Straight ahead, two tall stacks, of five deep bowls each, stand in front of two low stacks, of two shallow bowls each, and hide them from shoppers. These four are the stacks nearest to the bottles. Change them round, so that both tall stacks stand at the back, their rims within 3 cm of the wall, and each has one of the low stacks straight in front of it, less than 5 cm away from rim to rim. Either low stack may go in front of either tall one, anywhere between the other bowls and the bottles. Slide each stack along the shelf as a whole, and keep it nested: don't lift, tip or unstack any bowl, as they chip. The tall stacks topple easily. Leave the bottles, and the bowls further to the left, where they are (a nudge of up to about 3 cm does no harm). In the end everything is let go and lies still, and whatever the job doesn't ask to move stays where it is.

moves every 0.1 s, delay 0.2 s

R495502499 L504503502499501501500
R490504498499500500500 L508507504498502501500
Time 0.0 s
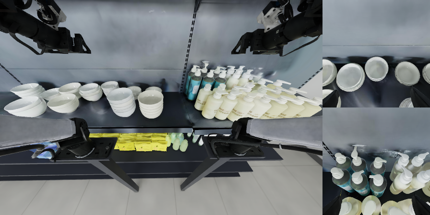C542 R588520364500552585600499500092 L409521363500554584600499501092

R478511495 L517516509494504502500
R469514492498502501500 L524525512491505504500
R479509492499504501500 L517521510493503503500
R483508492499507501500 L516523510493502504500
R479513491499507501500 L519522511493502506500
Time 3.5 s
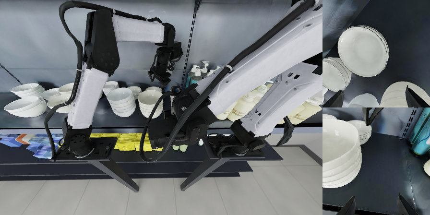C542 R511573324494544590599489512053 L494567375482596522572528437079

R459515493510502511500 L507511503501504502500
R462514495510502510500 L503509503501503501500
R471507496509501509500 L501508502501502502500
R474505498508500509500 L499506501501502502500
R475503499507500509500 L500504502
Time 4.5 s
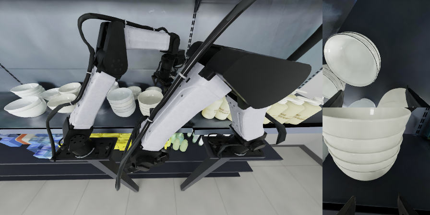C542 R492587321496529596600494506053 L497573375479596520569529433079

R485501500505499505500
R485502501505500505500
R487501502504500505500
R489499501504500505500
R491496502503499504500
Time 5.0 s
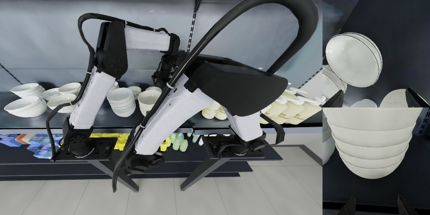C542 R489589321496527596600495505053 L496573375478595521568531433079

R492496502503499504500
R493496502503499504500
R495496502503499503500
R495496502503499502500
R495497502502500502500
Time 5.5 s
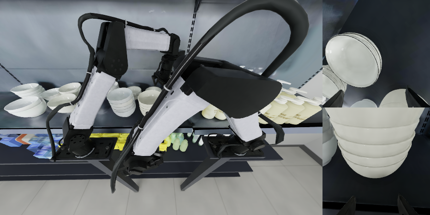C542 R488590321495526596600497505053 L497574375478595521568531433079

R496498501
R497499501
hold
hold
hold
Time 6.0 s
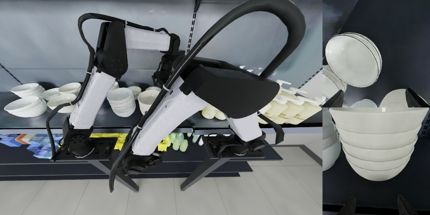C542 R486589321494524597600499506053 L497574375478595521568531433079

hold
hold
L500502501
L500506501
L500513502500500500495
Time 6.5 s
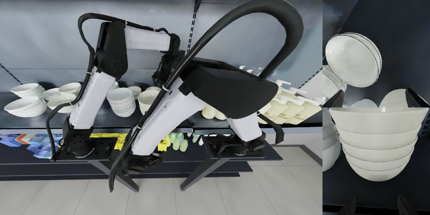C542 R486589322495524597600499506053 L497574375478595522568531433079

L499518503500501500495
L496519504500501501492
L493519504499500501492
L493515505500500501492
L493512506500500501492
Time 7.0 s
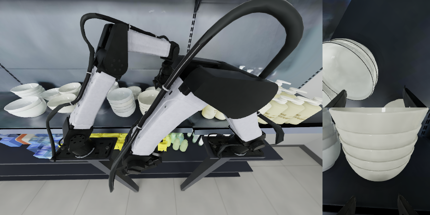C542 R486589322495524597600499506053 L497581376479595522567530433070

L493507505500500501492
L494505505500499500492
L493502505500499500492
L494500505500499500492
L494498505500499500492
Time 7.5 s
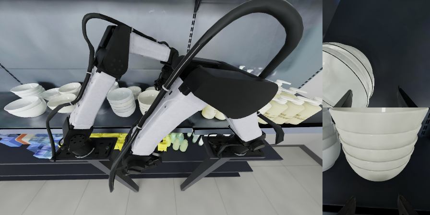C542 R486589322495524597600499506053 L497585376479595522566530432055

L494498506500499500492
L494498506500499500492
L494498506500498500492
L495498505500498500492
L497498504500499500492
